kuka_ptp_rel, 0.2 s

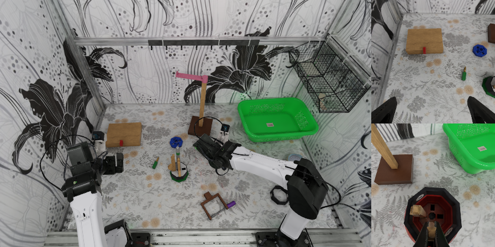R joints 49 100 75 -42 45 59, 344 -89 154, 72 -26 -64, -33 -94 1, 10. L joints 22 48 54 -51 17 15, 245 357 240, 74 0 -67, 0 -100 0, 91. Camera -143 68 919, 63 0 -78, -1 -100 0

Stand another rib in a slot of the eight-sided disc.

R: PTP_REL {A1 -1.62, A2 -5.37, A3 -7.28, A4 9.82, A5 -5.36, A6 -11.36}
R: GRIP(0.0)
L: GRIP(90.6)
